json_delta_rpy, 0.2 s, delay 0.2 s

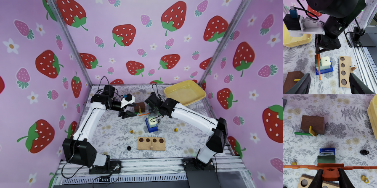R 305 -26 214, 54 9 -83, 19 -98 1, 26. L 256 106 298, 0 -91 -43, -100 0 2, 65. Camera -128 76 911, 64 -2 -77, -3 -100 0

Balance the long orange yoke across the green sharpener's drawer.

{"right": {"position": {"x": 0.2, "y": 0.6, "z": 0.2}, "rotation": {"roll": 0.2, "pitch": 0.0, "yaw": 0.0}, "grip": 0.17}}
